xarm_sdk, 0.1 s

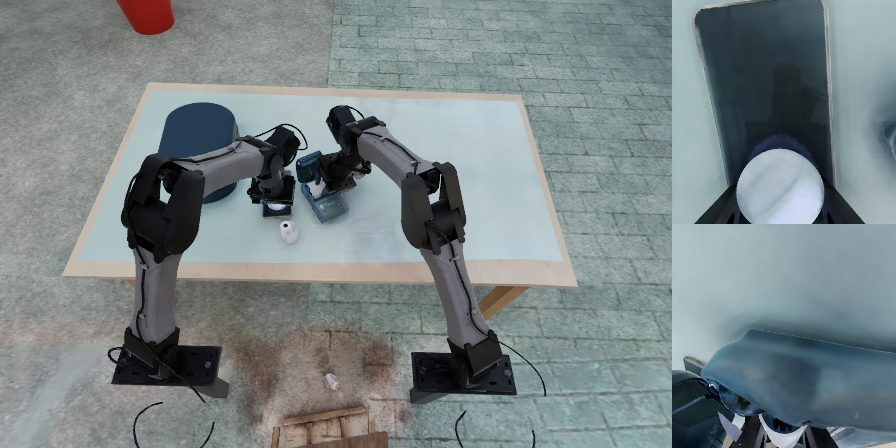R 439 4 46, 1 45 -89, -83 -49 -26, 25. L 413 122 26, 22 0 -98, -3 -100 -1, 55. Camera -132 -27 843, 51 -1 -86, 2 -100 2
right.set_servo_cartesian([439.0, 4.0, 45.7, -163.9, 21.4, -53.3])
right.set_gripper_position(233)
left.set_servo_cartesian([412.8, 122.3, 26.5, -179.3, -12.7, -1.8])
left.set_gripper_position(507)

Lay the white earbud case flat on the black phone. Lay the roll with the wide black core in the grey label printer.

right.set_servo_cartesian([447.2, 8.1, 38.6, -162.2, 21.0, -52.1])
right.set_gripper_position(177)
left.set_servo_cartesian([413.2, 121.9, 28.0, -179.5, -12.8, -1.8])
left.set_gripper_position(454)
